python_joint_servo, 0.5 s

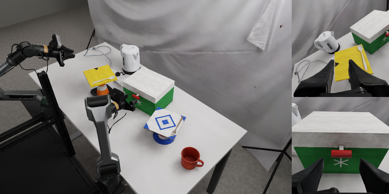R joints 43 109 -46 63 -54 -30, 346 -21 137, 94 17 -31, 18 -98 0, 63. L joints -7 31 -51 1 51 24, 189 277 362, 89 -12 -44, -30 -88 -38, 26. Camera -230 -798 1037, 49 55 -68, 75 -67 0
right.servo_j([0.755, 1.908, -0.797, 1.107, -0.946, -0.522])
right.gripper.move(0.063)
left.servo_j([-0.122, 0.549, -0.894, 0.022, 0.897, 0.418])
left.gripper.move(0.026)

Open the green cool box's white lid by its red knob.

right.servo_j([0.651, 2.015, -0.917, 1.007, -0.891, -0.502])
right.gripper.move(0.064)
